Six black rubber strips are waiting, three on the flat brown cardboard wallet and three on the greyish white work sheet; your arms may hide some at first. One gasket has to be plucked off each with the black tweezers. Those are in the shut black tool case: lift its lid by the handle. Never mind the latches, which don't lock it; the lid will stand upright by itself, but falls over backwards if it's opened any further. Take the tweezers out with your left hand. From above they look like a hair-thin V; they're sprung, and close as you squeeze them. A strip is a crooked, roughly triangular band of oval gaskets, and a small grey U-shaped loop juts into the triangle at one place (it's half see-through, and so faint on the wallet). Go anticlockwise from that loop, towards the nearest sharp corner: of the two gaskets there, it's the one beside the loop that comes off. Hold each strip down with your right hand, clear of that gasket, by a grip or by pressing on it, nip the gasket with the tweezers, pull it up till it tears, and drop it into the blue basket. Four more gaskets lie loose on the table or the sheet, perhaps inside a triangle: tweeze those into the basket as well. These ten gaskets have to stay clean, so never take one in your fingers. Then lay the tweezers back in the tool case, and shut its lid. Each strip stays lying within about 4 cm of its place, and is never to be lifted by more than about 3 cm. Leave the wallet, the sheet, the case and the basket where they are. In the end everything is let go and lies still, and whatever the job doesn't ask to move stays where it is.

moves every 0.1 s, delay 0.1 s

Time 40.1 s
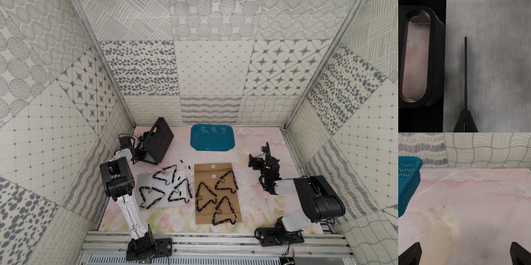C549 R584705383504539592600499496094 L408723399515583553596499473002

L500500502501500500507
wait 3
L500500501500500500514
L500500500500500500506
hold
L500500501
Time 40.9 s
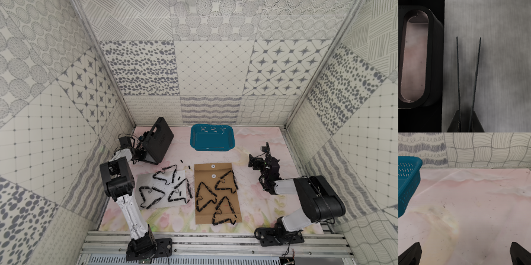C549 R584705383504539592600499496094 L408723399516583553596499473006

hold
hold
hold
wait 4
L500500501500500500495
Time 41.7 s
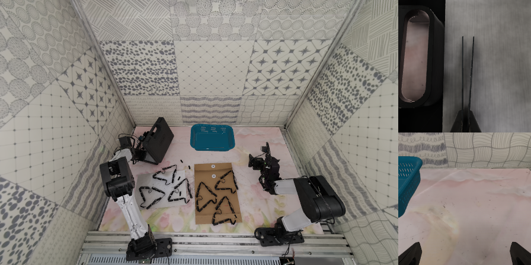C549 R584705383504539592600499496094 L408723399516583553596499473006

L500500501500500500495
hold
hold
hold
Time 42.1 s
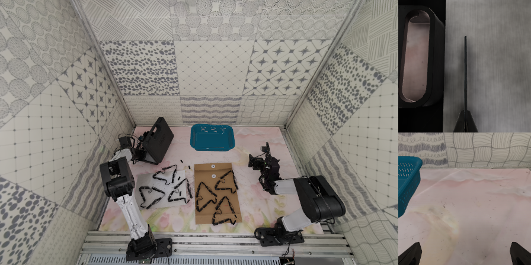C549 R584705383504539592600499496094 L408723399515583553596499473002

L501500501500500500505
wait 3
L500500500500500500514
L500500500500500500507
hold
hold
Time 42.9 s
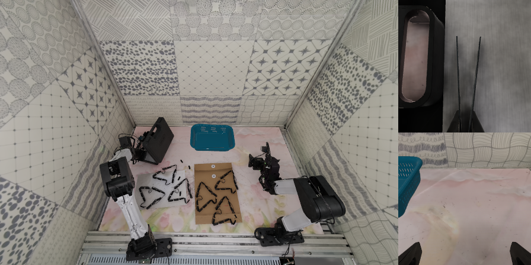C549 R584705383504539592600499496094 L408723399515584553596499473007

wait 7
L498483503504500501500
L497466506507500503500
L492445507512499505500
L488424509516499507500
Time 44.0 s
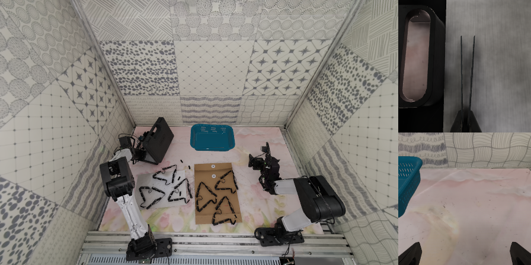C549 R584705383504539592600499496094 L408722399515584552596500474007

L480400509522497510500
L473384510526496512500
L475378505527495513500
L481380500526495513500
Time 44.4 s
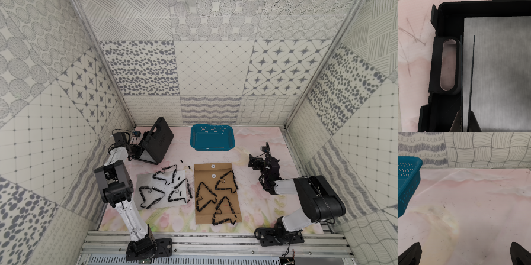C549 R584705383504539592600499496094 L402701399506577563597510479007

L496382494524496511500
L508383489524497510500
L525389483522498507500
L539397479520499504500
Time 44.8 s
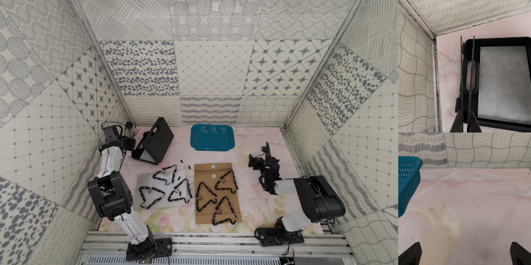C549 R584705383504539592600499496094 L402675395496566575597522486007

L558416475515502499500
L567435471510502495500
L571456468505502492500
L572469467502502489500
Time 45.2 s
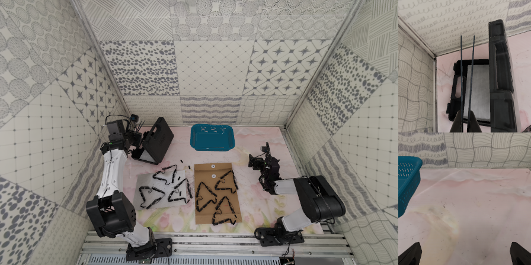C549 R584705383504539592600499496094 L423658387501561579596521483007

L570482466498501487500
L568489465496500486500
L566498464493499486500
L564504464491497486500
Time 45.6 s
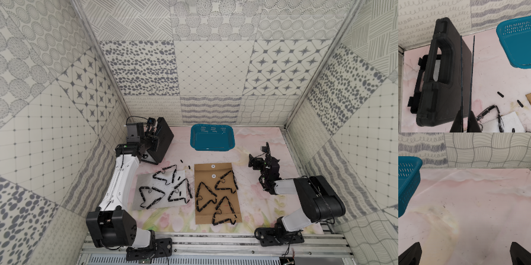C549 R584705383504539592600499496094 L447661377512570570597507476007

L560513465488495486500
L557520466485493487500
L553529467482489490500
L551536470480486492500
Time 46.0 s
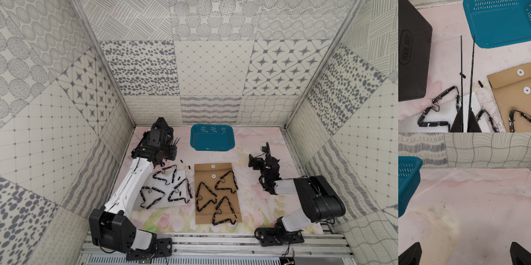C549 R584705383504539592600499496094 L468671366519582554597493477007

L546547473479481495500
L541551474479477497500
L533551482483471499500
L527549492486467501500
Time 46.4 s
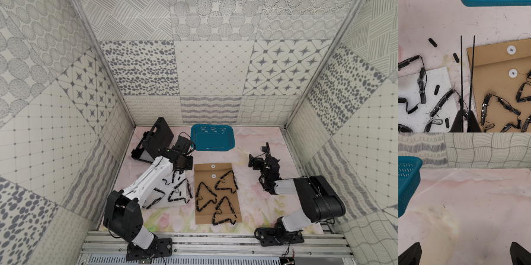C549 R584705383504539592600499496094 L484692356511595531599491495007

L516542502491468502500
L508533510496470502500
L505514516502477500500
L505502518505483498500
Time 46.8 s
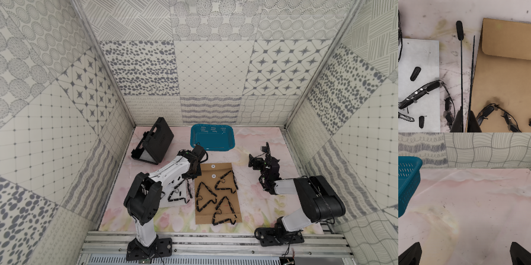C549 R584705383504539592600499496094 L486711354495599516597501523007

L507492516507490497500
L507487515508494496500
L507484513508497496500
L507483513508498496500
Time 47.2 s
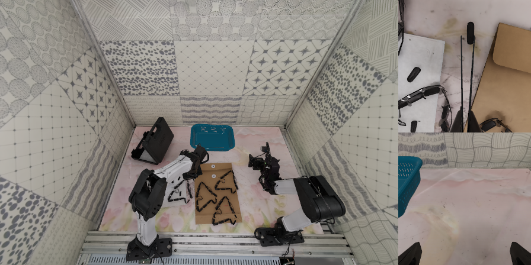C549 R584705383504539592600499496094 L486713355493599515595502530007

L507484512507499496500
L507484512507499496500
L507485511507499497500
L505487507505500497500
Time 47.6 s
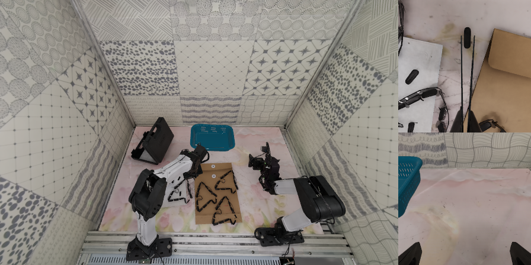C549 R584705383504539592600499496094 L487712357494598518595500531007

L503490504504500498500
L501492502
L500493501
L500496500
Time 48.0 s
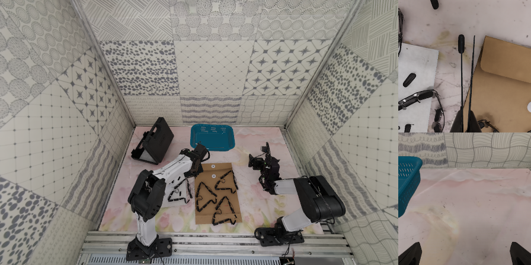C549 R584705383504539592600499496094 L487709358496598522595497531007

hold
L499502499
L499502499
L499502499
L499502499
L499502499
L499502499
L499502499
L499502499
L499502499
L498507496497500501500
L497512493495500502500
L496514491494500503500
L495517489493500504500
L496517490494500504500
